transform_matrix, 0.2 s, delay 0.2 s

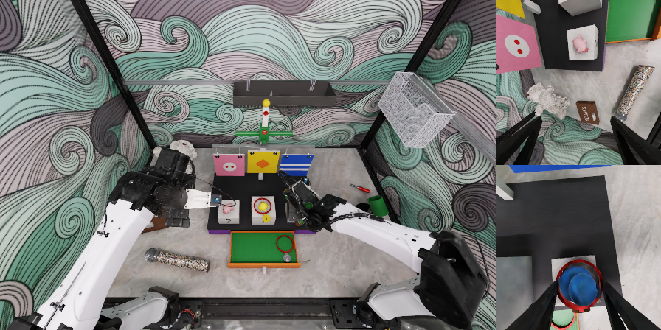R 307 -132 105, 53 -4 -85, -9 -100 0, 65. L 259 237 249, 42 -6 -91, -91 4 -42, 96. Camera -55 59 792, 65 0 -76, 0 -100 0
right matrix: 0.845 -0.088 0.527 0.307 -0.076 -0.996 -0.045 -0.132 0.529 -0.002 -0.848 0.105; gripper: 0.065
left matrix: -0.063 -0.905 0.420 0.259 -0.997 0.041 -0.060 0.237 0.037 -0.422 -0.906 0.249; gripper: 0.096

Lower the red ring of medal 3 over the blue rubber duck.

right matrix: 0.846 -0.088 0.526 0.308 -0.076 -0.996 -0.045 -0.131 0.528 -0.001 -0.849 0.102; gripper: 0.083
left matrix: -0.063 -0.906 0.418 0.259 -0.997 0.042 -0.060 0.237 0.037 -0.421 -0.906 0.249; gripper: 0.097
